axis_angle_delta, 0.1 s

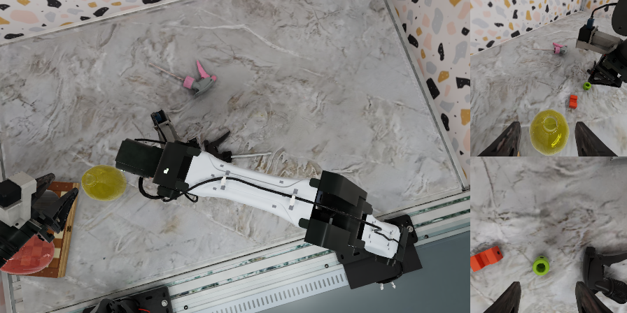R 308 88 69, 33 2 -94, 15 -99 3, 56. L 291 311 187, 62 -64 -44, -71 -70 1, 53. Camera 155 0 764, 17 -4 -98, -27 -96 0

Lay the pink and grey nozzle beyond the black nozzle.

right position: 3.4 -2.4 3.4; rotation: 0.26 -0.23 0.94 9.8; gripper: 5.6
left position: 0.0 0.0 0.0; rotation: 0.73 0.68 0.10 0.1; gripper: 5.3
